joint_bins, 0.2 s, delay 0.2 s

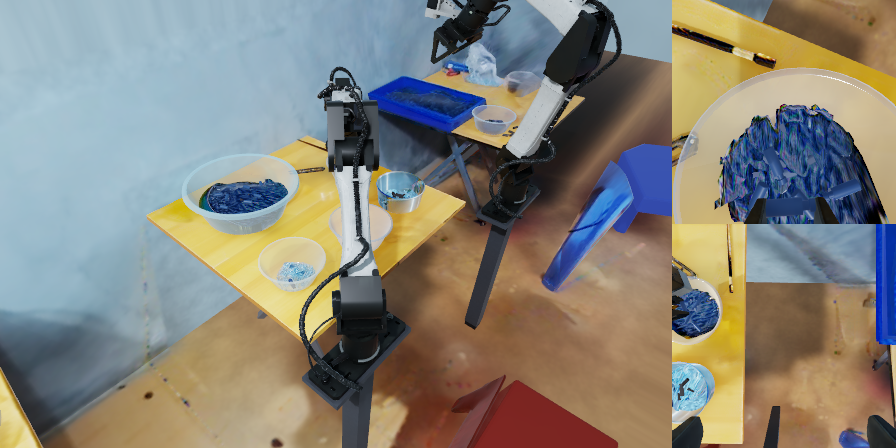R joints -12 76 99 -84 -7 -12, 274 -350 328, 50 1 -87, 2 -100 0, 94. L joints -46 144 131 -50 8 18, 400 -130 69, 22 -41 -89, -91 -42 -3, 26. Camera -280 681 676, 52 -58 -62, -74 -67 0

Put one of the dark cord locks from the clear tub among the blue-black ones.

128 128 128 128 128 128 255 128 127 126 129 127 128 113
